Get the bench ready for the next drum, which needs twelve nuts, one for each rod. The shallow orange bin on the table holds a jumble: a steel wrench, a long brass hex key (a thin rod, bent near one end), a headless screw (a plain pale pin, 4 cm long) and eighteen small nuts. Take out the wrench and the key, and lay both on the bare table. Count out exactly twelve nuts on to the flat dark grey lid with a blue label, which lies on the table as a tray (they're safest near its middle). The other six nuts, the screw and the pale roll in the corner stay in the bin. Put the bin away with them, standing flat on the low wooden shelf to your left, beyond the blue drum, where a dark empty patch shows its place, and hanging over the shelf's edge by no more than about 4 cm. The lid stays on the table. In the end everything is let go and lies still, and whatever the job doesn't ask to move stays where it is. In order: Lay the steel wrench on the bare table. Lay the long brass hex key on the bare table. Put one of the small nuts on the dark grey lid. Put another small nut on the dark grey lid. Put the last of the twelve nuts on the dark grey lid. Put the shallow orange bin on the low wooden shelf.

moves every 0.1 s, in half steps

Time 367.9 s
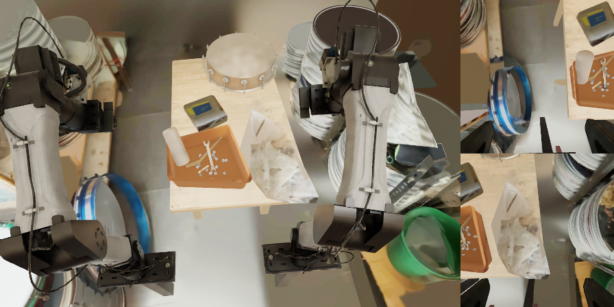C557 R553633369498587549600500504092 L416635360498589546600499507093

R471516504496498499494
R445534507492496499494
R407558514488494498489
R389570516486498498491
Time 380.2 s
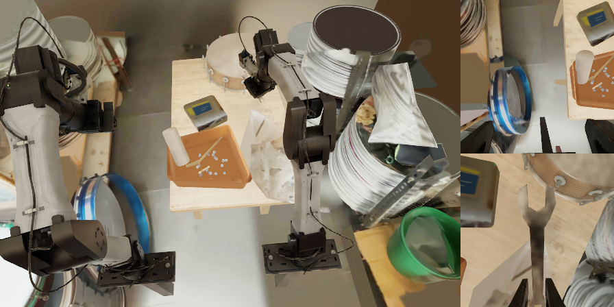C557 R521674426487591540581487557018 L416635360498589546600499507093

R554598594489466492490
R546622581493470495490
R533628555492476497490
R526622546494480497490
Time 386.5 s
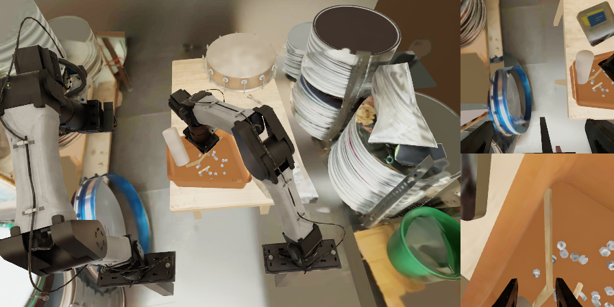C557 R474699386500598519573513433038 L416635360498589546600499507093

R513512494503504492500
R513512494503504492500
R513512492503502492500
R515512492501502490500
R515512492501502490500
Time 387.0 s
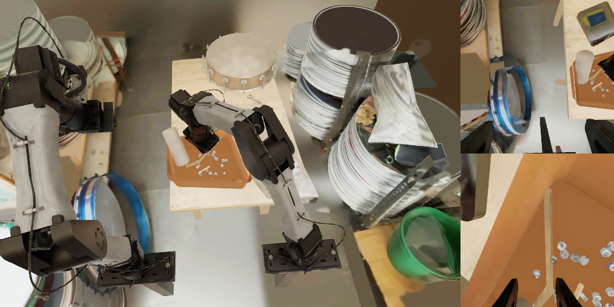C557 R474699386500598519573513433038 L416635360498589546600499507093

R513510492501504492500
R513510494503504492500
R513510492503502490500
R513510492501502490500
R513510492501502490500
R513510492503502492500
R513510494503504492500
R513510492501504490500
R513510492501504490500
R513510494503502492500
R513510494503502492500
R515518490501504490500
R520526488501504492500
R522534487501504490500
R524538485501504490500
R522532489503504492500
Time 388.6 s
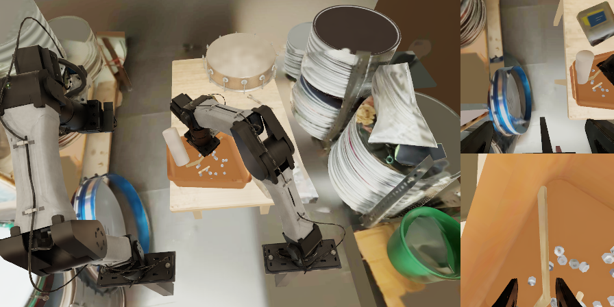C557 R475703385500598519573513433038 L416635360498589546600499507093

R519530490503504492500
R517526492503504492500
R517526494503504492500
R517522492501504490500
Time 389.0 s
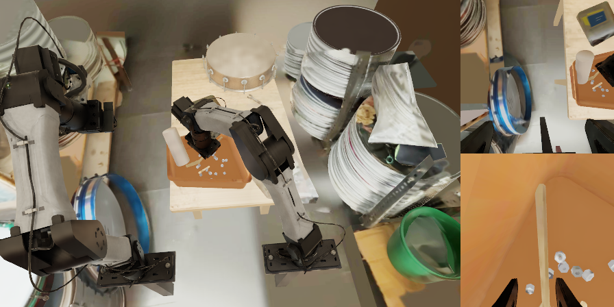C557 R475705385499598519573514433038 L416635360498589546600499507093

R519520490501504490500
R519518490501504490500
R519518490501504490500
R517516492501504490500
R517516492501504490500
R517516492501504490500
R517516492501504490500
R517516492501504490500
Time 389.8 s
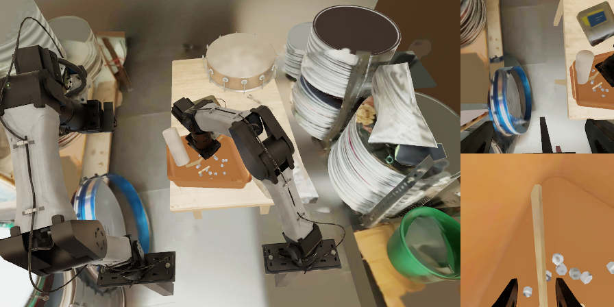C557 R476706385500598519573513433038 L416635360498589546600499507093

R515514492501504492500
R509510495501502494500
R507508495
R507508495
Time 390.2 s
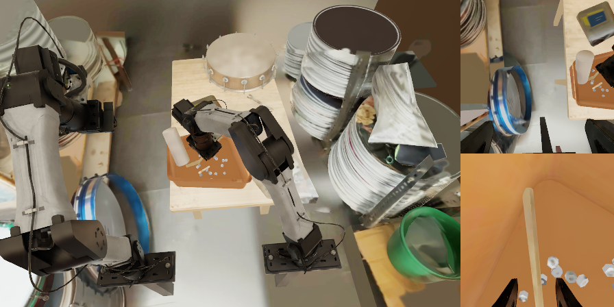C557 R476706385502598520572512432038 L416635360498589546600499507093

R507508495
R507508495
R507508495
R507508495
R507508495
R507508495
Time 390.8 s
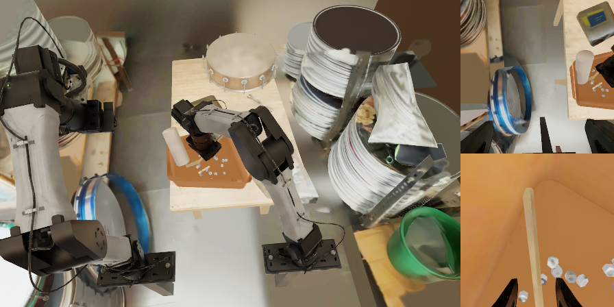C557 R476706385503598520572512432038 L416635360498589546600499507093

R507508495498500498461
R507508495498500498461
R503506496498500500481
R503504496498500500481
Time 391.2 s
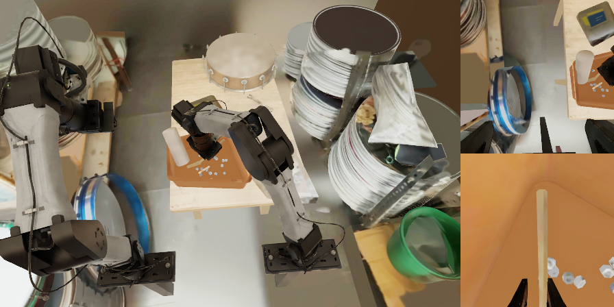C557 R477707384504598520572511432019 L416635360498589546600499507093

R503504496498500500481
R503504496
R503504496
R503504496
R503504496
R503504496
R503504496
R503504496
R503504496
R505500495500496500490
R509494493500494500490
R518494484500490500490
R525494477498484500490
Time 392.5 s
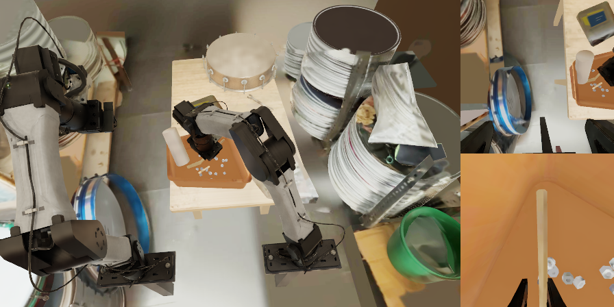C557 R477706384502598522573513433019 L416635360498589546600499507093

R525494479496486497490
R516494486496488497490
R507494491498492500490
R507494491498494500490
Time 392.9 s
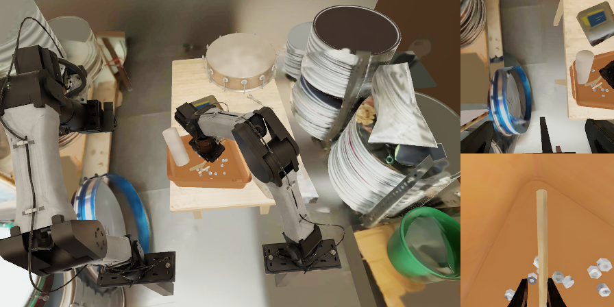C557 R479707382502598522576513436019 L416635360498589546600499507093

R507494491498494500490
R507494493496494499490
R509494493496494499490
R507494493
R505494495
R507472495509496491490
R507452495521496481490
R510434499541496465490
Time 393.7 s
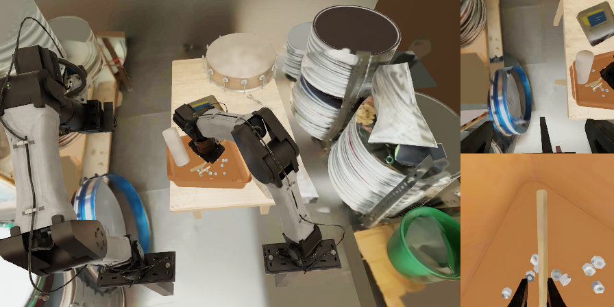C557 R479705381508596526577510437019 L416635360498589546600499507093

R505422505558498455490
R505414509571498449490
R509412511578502446490
R512422516557504463490
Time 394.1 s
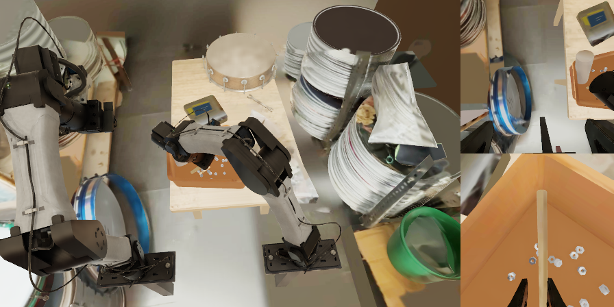C557 R478697379529580553583507444019 L416635360498589546600499507093

R513436522539506481490
R511448524523506493490
R506450519514504498490
R503420525506498503490
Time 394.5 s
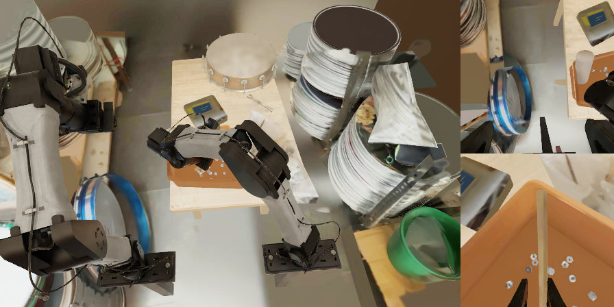C557 R481693379537572559583504444019 L416635360498589546600499507093

R504388535499494510490
R512360562494488515490
R524344580489484521490
R539364602483476524490
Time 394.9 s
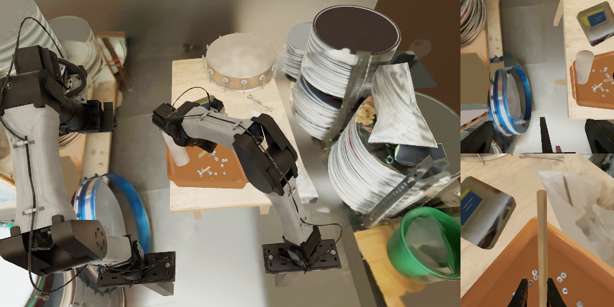C557 R486680389534576555583502445019 L416635360498589546600499507093

R548396611477468523490
R556432614471464520490
R554450614469460518490
R547476617470458516490
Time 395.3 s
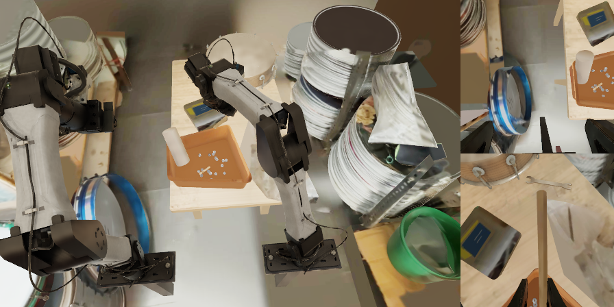C557 R497670406524585547586504450019 L416635360498589546600499507093

R545498615468456516490
R539528606475456519490
R531548599487456522490
R514576564486462518490
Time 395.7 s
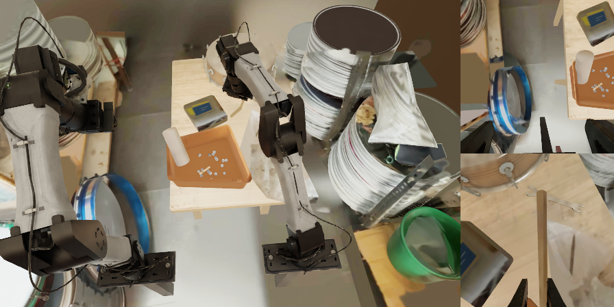C557 R509681425512593534593501463019 L416635360498589546600499507093

R497594538482468514490
R485596520484476512490
R480588514492480513490
R485564506496486512490
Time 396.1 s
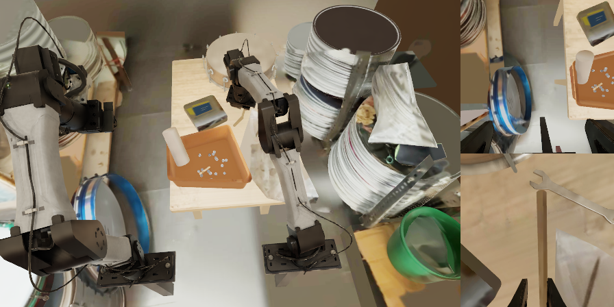C557 R509699428506596527596501472019 L416635360498589546600499507093

R492550499495488509490
R494528501497492508490
R496518503497492508490
R499508504499494506490
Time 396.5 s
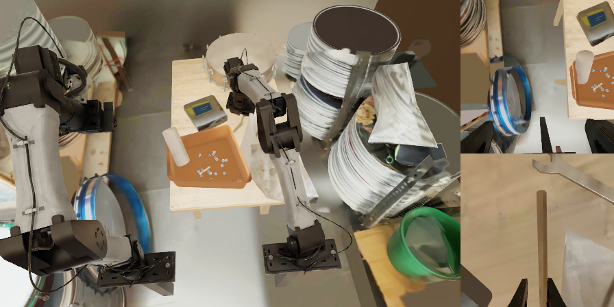C557 R508706428505597525597502475019 L416635360498589546600499507093

R499500506501496506490
R499496506501496506518
R499490506501496506518
R499490506501496506515
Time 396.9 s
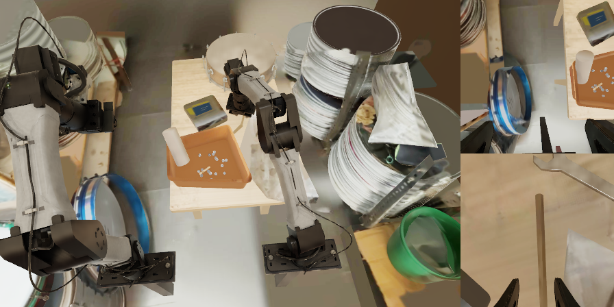C557 R508706428505597525597502475036 L416635360498589546600499507093

R499490506501496506500
R499490506501496506500
R499490506501496506500
R499490506501498506500
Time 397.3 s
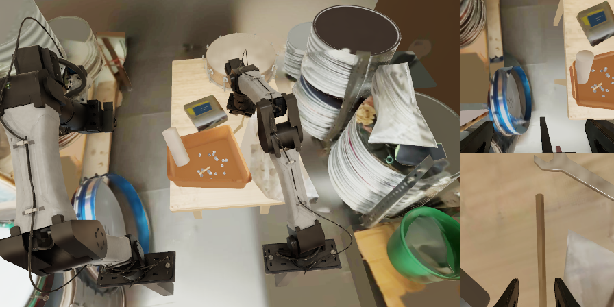C557 R508707428503597524597503476036 L416635360498589546600499507093

R499490506
R497490506
R495490505
R497490506
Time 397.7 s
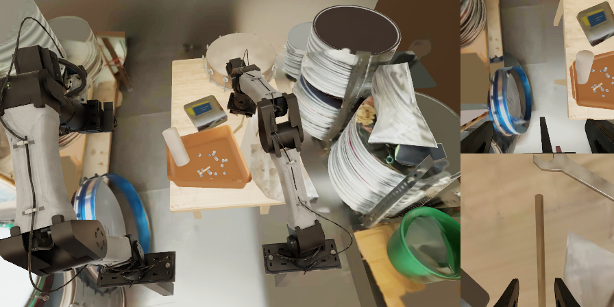C557 R508707428502597524597504476036 L416635360498589546600499507093

R497490506
R497490506
R497490506
R497490506
R497490506
R497490506
R497490506
R497490506
R497490506
R499490506
R497490506
R497490506
R499490506
R499490506
R497490506
R497490506
R496460499502496500500
R495430493502494500500
R488382484504490501492
R480342481510486501492
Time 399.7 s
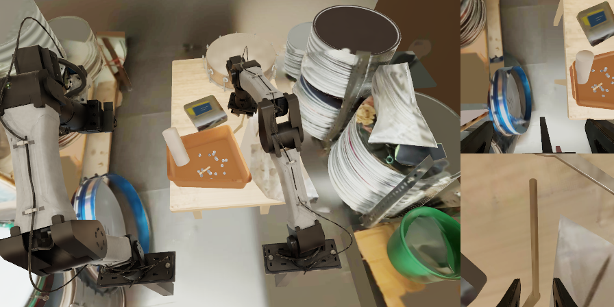C557 R510702423504599517598500478031 L416635360498589546600499507093

R468326455514480504493
R452324433520474505500
R439362395516470504500
R439416363506468501500
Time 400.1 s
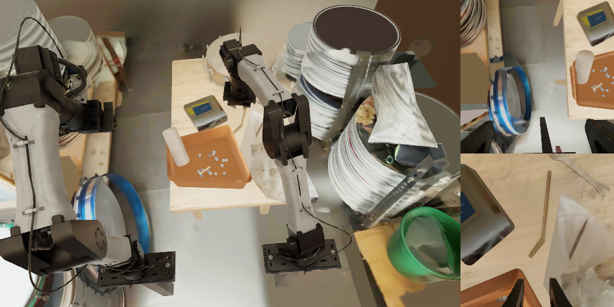C557 R504679412500597523599503490026 L416635360498589546600499507093

R443464351500470498500
R447484348498470498500
R449492350500470498500
R451492352502472498500
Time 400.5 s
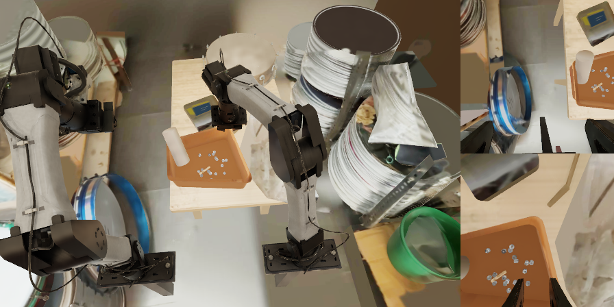C557 R495680387498598520600501508026 L416635360498589546600499507093

R462530378504474499500
R470570403504478499500
R493592443501486496500
R506594469497490494500
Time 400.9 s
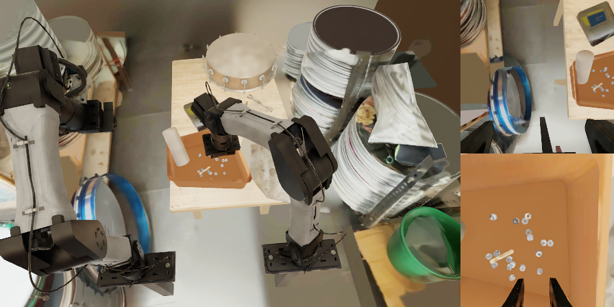C557 R489690373494598521598501521026 L416635360498589546600499507093

R507568491501494496500
R507556493499494496500
R509546491497494494500
R507538491497496494500
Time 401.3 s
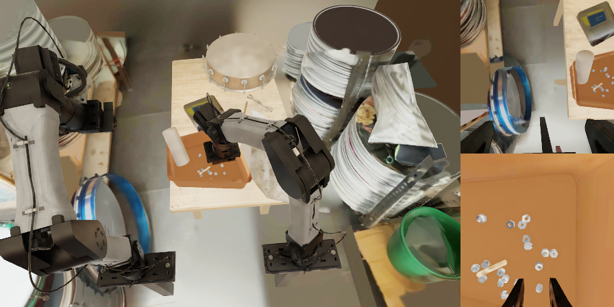C557 R489699373493597522597502523026 L416635360498589546600499507093

R505524491497496496500
R505518491497498496500
R505512491
R505512491
R505512493
R505512491
R505512491
R505512493
R505512493
R505512493
R505512493
R505512493
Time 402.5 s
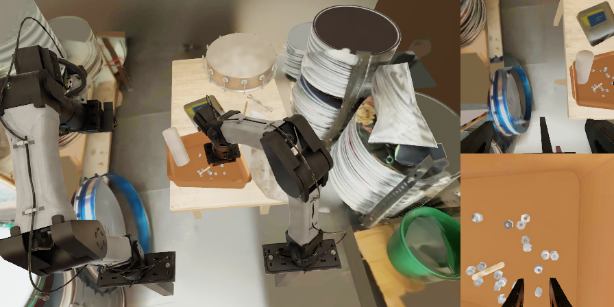C557 R489701373494598521597501524026 L416635360498589546600499507093

R505510493
R503506494
hold
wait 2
R500514500
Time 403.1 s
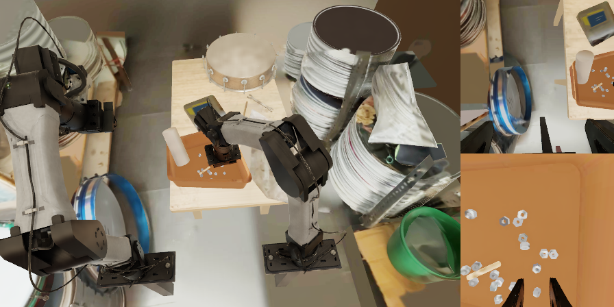C557 R490702372494598520597501524026 L416635360498589546600499507093

R499528504
R502534502
R504532499
R502518498
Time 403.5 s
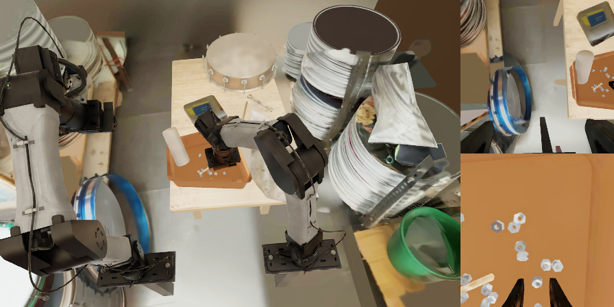C557 R490707373494598520597500524026 L416635360498589546600499507093

R502506500
hold
R502504500
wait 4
R502504498
hold
hold
R502504498500500498473
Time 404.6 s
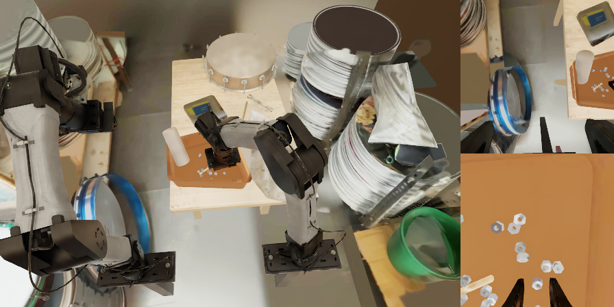C557 R489707373494598521597501524017 L416635360498589546600499507093

R502504498500500498473
R504504497498500498493
R504504497498500498493
R504504497498500498493
R504470503502498500493
R501438506506496501493
R492390531513490506493
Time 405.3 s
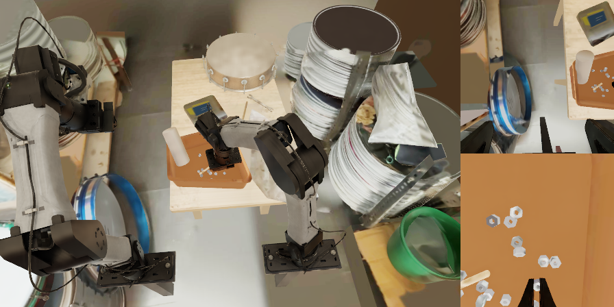C557 R491706371497598517597498526007 L416635360498589546600499507093

R476342561524488513493
R454332619539482523493
R449352647545480524493
R453404657540478519493
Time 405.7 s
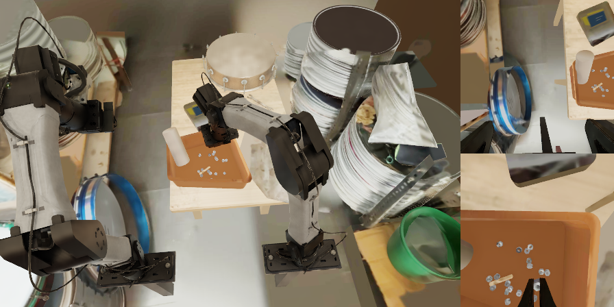C557 R485686388487593533594502533007 L416635360498589546600499507093

R451450661534476515493
R453484657527474512493
R452488653527474512493
R448494653530472516493
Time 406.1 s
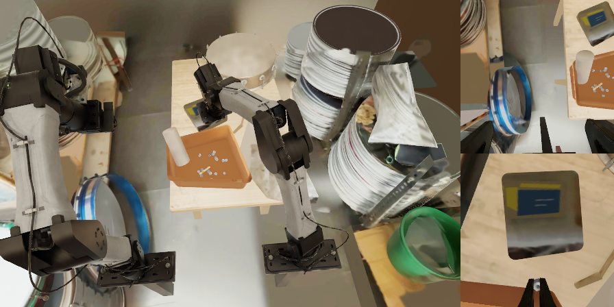C557 R479687415478586545591501542007 L416635360498589546600499507093

R446506648532472516493
R456530621524476513493
R463548596517480510493
R471536565511484508493
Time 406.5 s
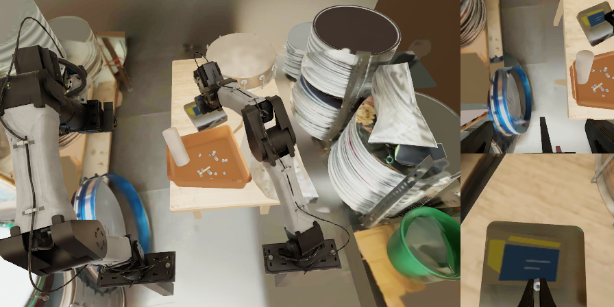C557 R473699433470580552586499551007 L416635360498589546600499507093

R475516549511488509493
R479490538511492509493
R484484532511494509493
R489482523507496507493
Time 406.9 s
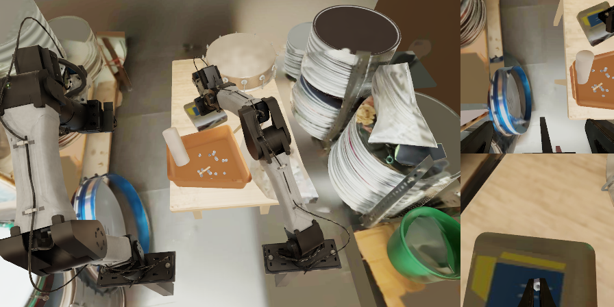C557 R471702437467577554584499554007 L416635360498589546600499507093

R492482517505496507493
R494482515503498506517
R494480513503498506517
R494480513503498506513
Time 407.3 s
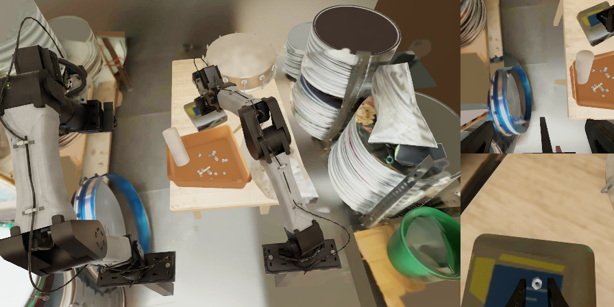C557 R471702438466577554584499554022 L416635360498589546600499507093

R492480513503498506500
R492480513503498506500
R492480513503498506500
R492480513503498506500
R492480513503498506500
R494480511
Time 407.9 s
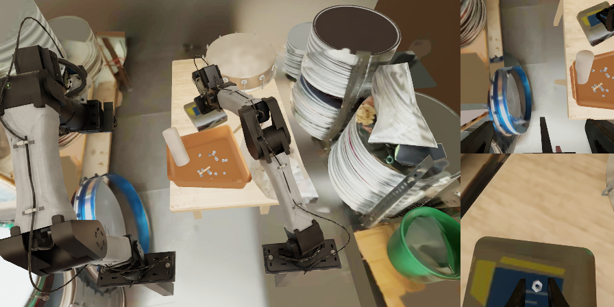C557 R471702439465576554584500555023 L416635360498589546600499507093

R497484508
R497488504
R497490504
R497490504
R497490504
R500492502
R498492502
R500492502
R500492502
R500492502
R500492502
R500492502
R500494502
R500494502
R498494502
R498494502
R500494502
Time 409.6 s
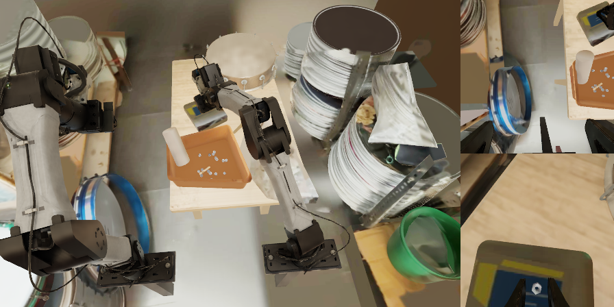C557 R470701439464576555584500555023 L416635360498589546600499507093

R500494502
R500494502
R503466490495500495500
R505436480487502492500
R512400453481502487500
R515374433480504485500
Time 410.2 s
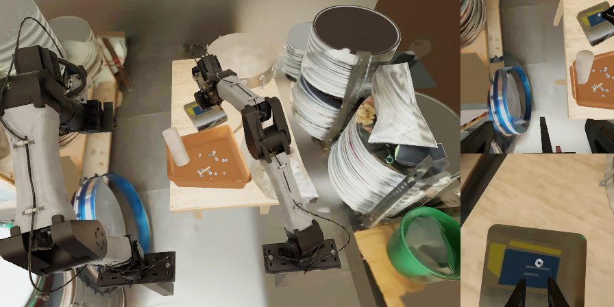C557 R473696435469583545584502555023 L416635360498589546600499507093

R525388400480506483500
R521384386487506488500
R522404364487504488500
R532440347480506485500
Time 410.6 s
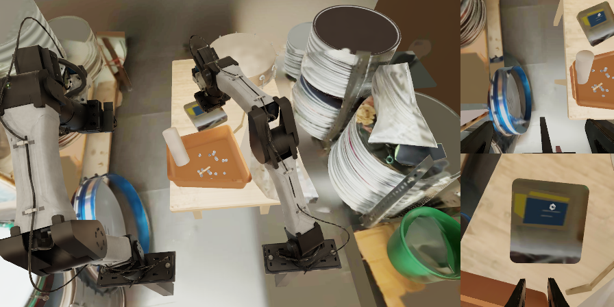C557 R478684417477592531584502554023 L416635360498589546600499507093

R541474340476506481500
R545490339473508478500
R545490339475508479500
R545486342476508481500
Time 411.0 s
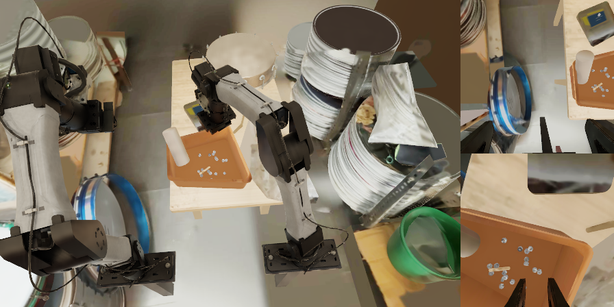C557 R485683388490599512585503553023 L416635360498589546600499507093

R544514352474508481500
R542546364473508478500
R533578399474508481500
R525592429478508483500
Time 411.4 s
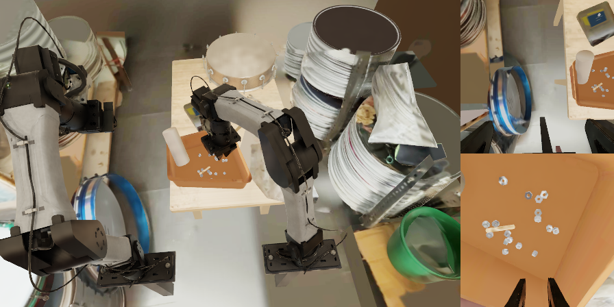C557 R490691370499600498586502551023 L416635360498589546600499507093

R515574462487506488500
R512566471487504488500
R510554473489502489500
R509542475491502491500
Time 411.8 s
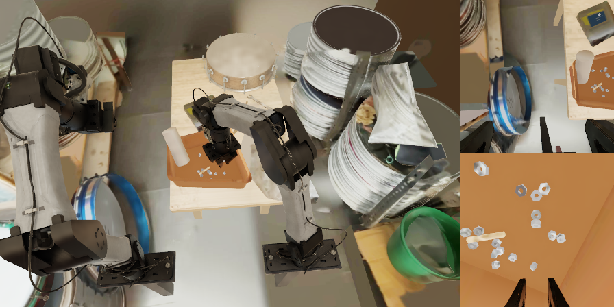C557 R491699368502600494587501549023 L416635360498589546600499507093

R509528475493502493500
R509520475495502493500
R507518475495500493500
R507516477495500493500
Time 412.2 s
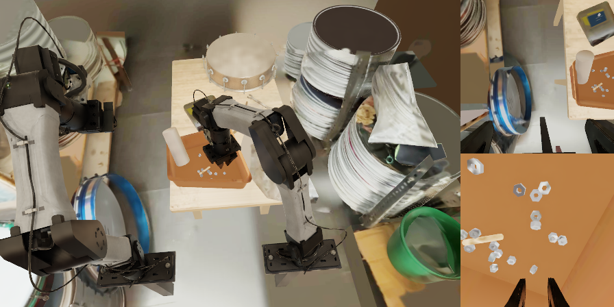C557 R491700368503600494587501549023 L416635360498589546600499507093

R507516477495500493500
R509516477495500493500
R509516477495500493500
R509516477495500493500
R509516477495500493500
R509516477495500493500
R506512483
R503506490
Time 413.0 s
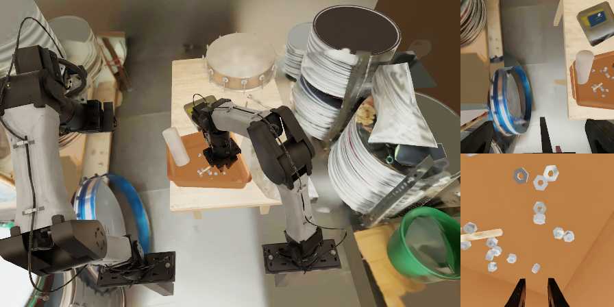C557 R492702366504600491587500549023 L416635360498589546600499507093

R503504494
R503502496
R503502496
R503502496
R503502496
R503502496
R503502496
R503502496
hold
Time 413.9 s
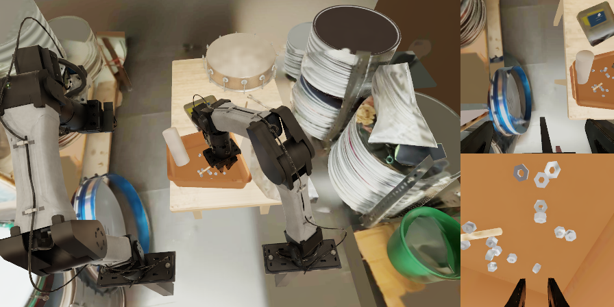C557 R492702365505599491587500549023 L416635360498589546600499507093

hold
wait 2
R502514500
R502526498
R502532498
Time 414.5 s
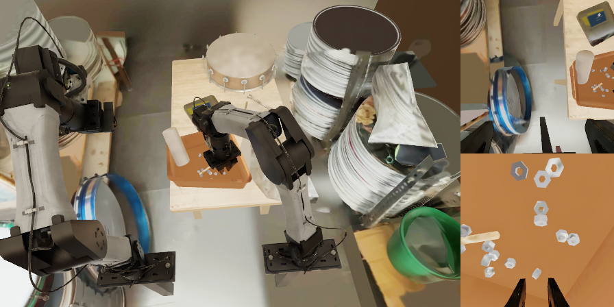C557 R492704365505600491587500549023 L416635360498589546600499507093

R502532498
R502520500
R502508500
R502504500
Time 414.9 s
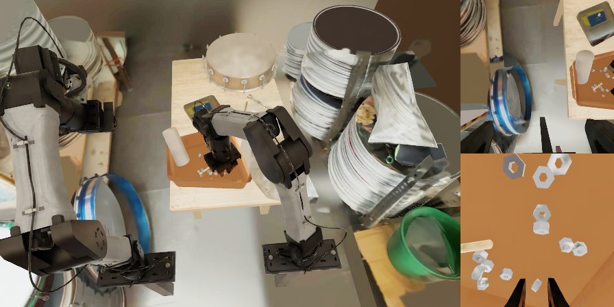C557 R492707365505599491587500549023 L416635360498589546600499507093

R502506500
R502506500
R502506500
R502504500
R502504500
R502504500
R502504500
R502506500
R502504500
R502504500500500500476
R502504500500500500476
R502506498498500500493
